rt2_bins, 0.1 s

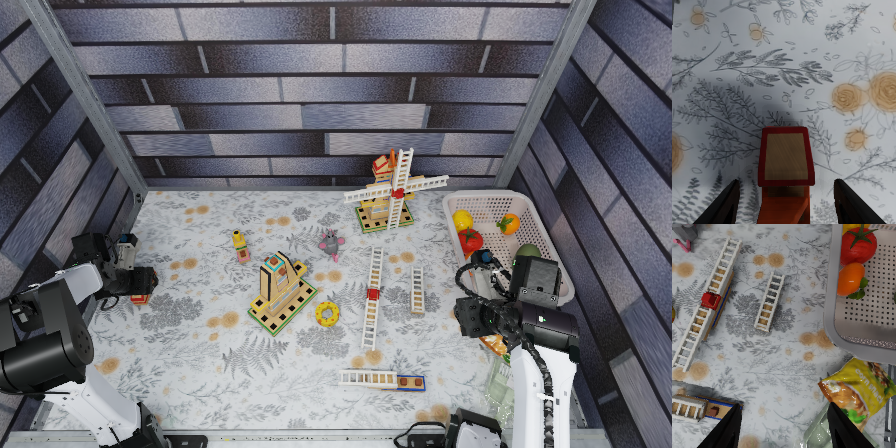R 216 -326 204, 56 10 -83, 17 -99 0, 58. L 380 444 36, 49 1 -87, 3 -100 1, 66. Camera -120 -59 874, 64 0 -77, 0 -100 0

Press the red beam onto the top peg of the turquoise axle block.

0 128 128 128 128 128 128 96 129 128 126 128 128 128 75
